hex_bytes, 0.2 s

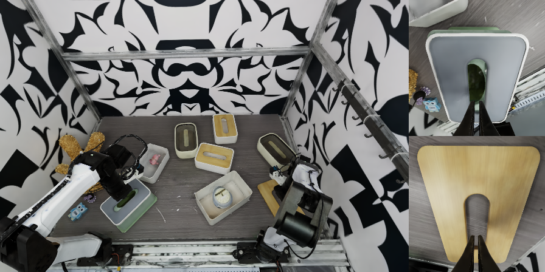R 331 847 337, -1 100 -1, 93 1 36, 8. L -328 749 311, -1 100 -2, 77 0 -63, 8. Camera 888, -1 77 63, 100 1 0

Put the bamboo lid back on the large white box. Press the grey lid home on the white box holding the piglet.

800800800800800800EE1800800800800800800EDC
